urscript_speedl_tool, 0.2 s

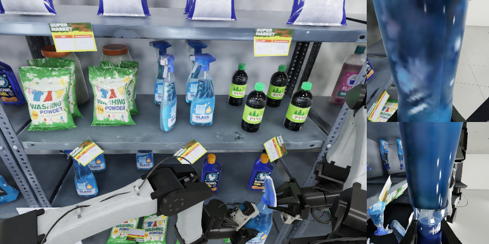R 275 545 418, -97 23 1, -1 1 -100, 29. L 256 675 415, 95 23 21, 21 -1 -98, 43. Camera 873, 2 55 84, 100 -3 0

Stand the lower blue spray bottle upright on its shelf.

speedl(in_tool([0.002, 0.002, 0.000, 0.16, 0.01, 0.04]), a=5) # right
rq_move(255) # right
speedl(in_tool([-0.002, 0.000, -0.002, 0.17, 0.00, -0.04]), a=5) # left
rq_move(253) # left
